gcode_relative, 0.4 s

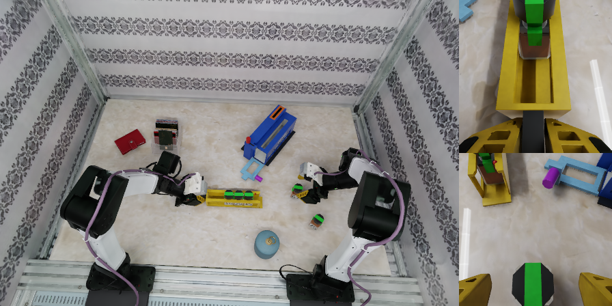R 311 -260 71, 12 74 -66, 99 -15 1, 62. L 272 79 30, 1 -76 -65, -100 -1 -1, 12. Camera -121 -27 954, 53 2 -85, 5 -100 1

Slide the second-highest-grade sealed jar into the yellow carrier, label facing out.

T1 G91 G1 X-0.3 Y0.4 Z-0.7 A0.0 B0.0 C0.0 S62.1
T2 G91 G1 X0.0 Y0.0 Z0.0 A0.0 B0.0 C0.0 S0.0
